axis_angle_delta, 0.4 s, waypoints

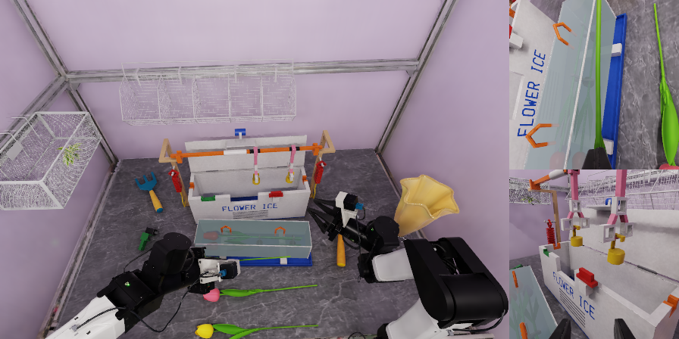R 344 -177 187, 62 78 9, 78 -62 0, 35. L 211 86 153, 45 -64 -62, -84 -7 -53, 2. Camera -62 11 809, 67 -3 -74, -5 -100 -1

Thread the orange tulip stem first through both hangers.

right position: 0.0 0.0 0.0; gripper: 3.6
left position: 5.5 4.3 2.0; rotation: -0.03 -0.98 0.21 25.0; gripper: 0.0
